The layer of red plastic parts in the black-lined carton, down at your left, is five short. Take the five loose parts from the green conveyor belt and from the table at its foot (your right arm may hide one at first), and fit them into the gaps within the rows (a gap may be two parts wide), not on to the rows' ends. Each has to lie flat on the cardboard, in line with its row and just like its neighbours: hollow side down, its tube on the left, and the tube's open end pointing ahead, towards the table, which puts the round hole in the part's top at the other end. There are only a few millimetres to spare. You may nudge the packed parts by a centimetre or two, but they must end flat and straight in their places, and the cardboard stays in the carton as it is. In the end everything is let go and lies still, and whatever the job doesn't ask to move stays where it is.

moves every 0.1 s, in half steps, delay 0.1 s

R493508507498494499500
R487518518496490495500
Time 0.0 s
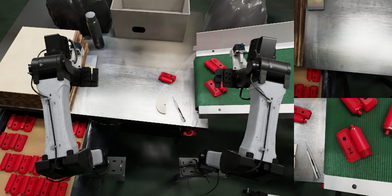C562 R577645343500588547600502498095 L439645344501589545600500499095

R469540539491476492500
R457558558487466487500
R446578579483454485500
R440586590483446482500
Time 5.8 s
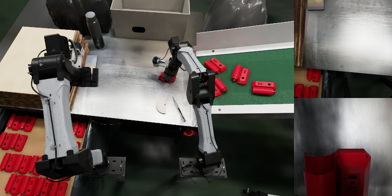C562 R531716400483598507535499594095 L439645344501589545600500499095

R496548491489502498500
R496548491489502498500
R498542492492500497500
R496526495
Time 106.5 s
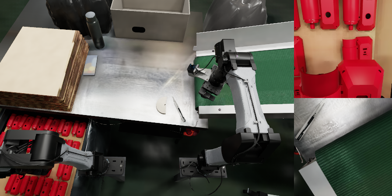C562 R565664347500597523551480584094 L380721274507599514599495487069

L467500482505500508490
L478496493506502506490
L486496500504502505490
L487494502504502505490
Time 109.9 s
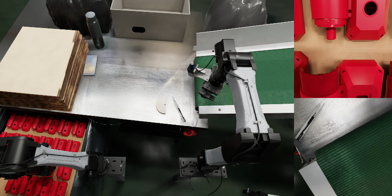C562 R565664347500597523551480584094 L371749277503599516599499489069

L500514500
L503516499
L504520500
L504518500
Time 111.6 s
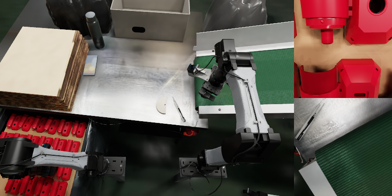C562 R565664347500597523551480584094 L372753277503599516599499489075

L500500500500500500495
hold
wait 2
L500500500500500500505
L498500499500500500505
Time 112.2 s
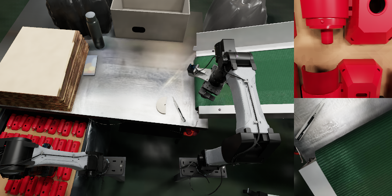C562 R565664347500597523551480584094 L372753277503599516599499489072

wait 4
L491486499501500503500
L484472499499500506500
L482464498500500507500
L482458498500500507500
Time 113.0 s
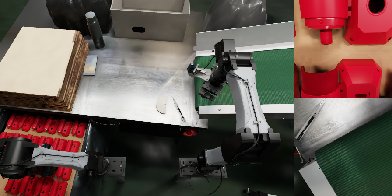C562 R565664347500597523551480584094 L372753277503599516599499489075

L482450498499500509500
L482446498499500509500
L484444499499500509500
L487446499499500506500
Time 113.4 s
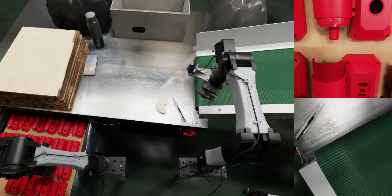C562 R565664347500597523551480584094 L371749277501599516599501489075

L490444496499500502500
L494444494501500498500
L497424486499500497500
L500406481500500496500
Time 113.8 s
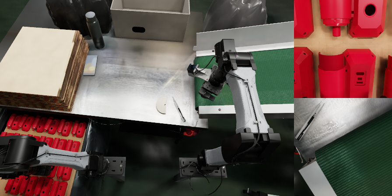C562 R565664347500597523551480584094 L370743277502599516599500489075

L510378480
L517360480
L513356510503500499519
L502362539505502496519
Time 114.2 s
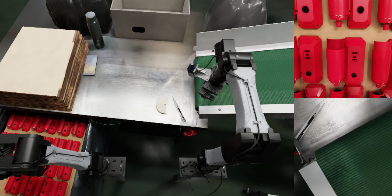C562 R565664347500597523551480584094 L370725275501599516599500489084

L491370563508500495510
L490378581509500494500
L493376583509496494500
L490372581510494495500
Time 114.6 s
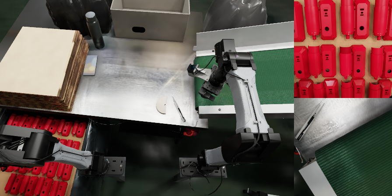C562 R565664347500597523551480584094 L365709286502598519599500486093

L487372577510494495500
L490376576509494494500
L497394566508494491500
L504418559506494487500
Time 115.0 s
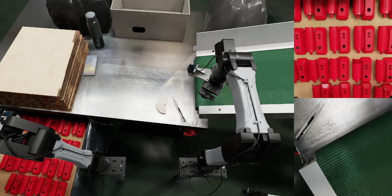C562 R565664347500597523551480584094 L358689300498597524599505486093

L511446540504494486500
L514460527503494488500
L515474514502496489500
L511482505501496494500
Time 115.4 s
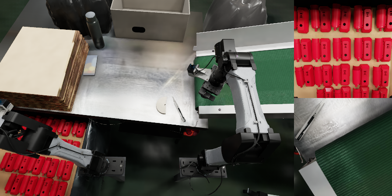C562 R565664347500597523551480584094 L358683305502597525599501488093

L508488503
L506490501
L503490502
L503490502
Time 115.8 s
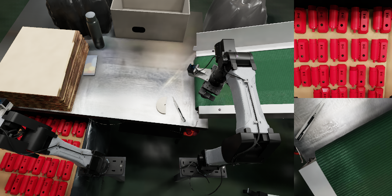C562 R565664347500597523551480584094 L359682305504597525599499489093

L502490501
L499490502
L499492502
L500494500
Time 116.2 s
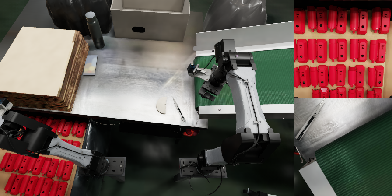C562 R565664347500597523551480584094 L359681305504597526599499489093

hold
hold
hold
hold
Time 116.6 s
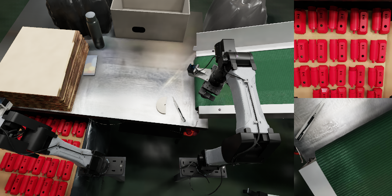C562 R565664347500597523551480584094 L359681305504597526599499489093

hold
hold
hold
hold
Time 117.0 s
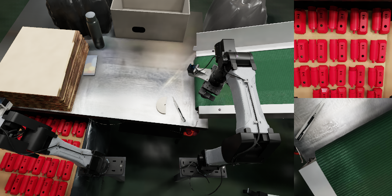C562 R565664347500597523551480584094 L359681305504597526599499489093

hold
hold
hold
hold
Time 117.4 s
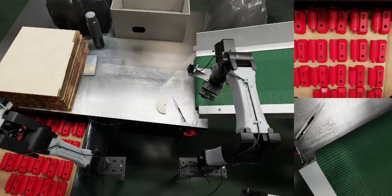C562 R565664347500597523551480584094 L359681305504597526599499489093

done
